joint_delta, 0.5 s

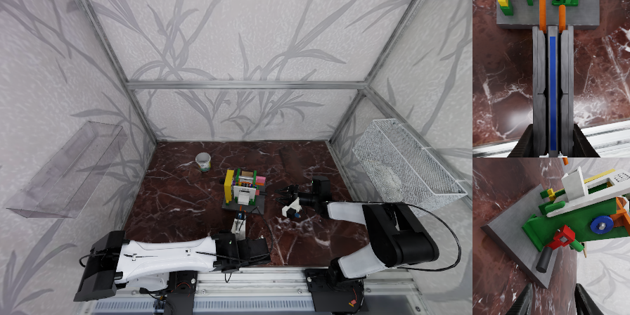R joints 5 93 30 22 -60 -107, 307 -134 97, 32 89 -33, 43 18 89, 44. L joints -81 80 57 -56 -23 -70, 108 50 121, 42 -10 -90, -17 -99 4, 36. Camera -51 61 800, 64 -1 -77, -1 -100 0

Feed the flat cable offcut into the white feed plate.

R500500500500501500501 L505501499501484504489
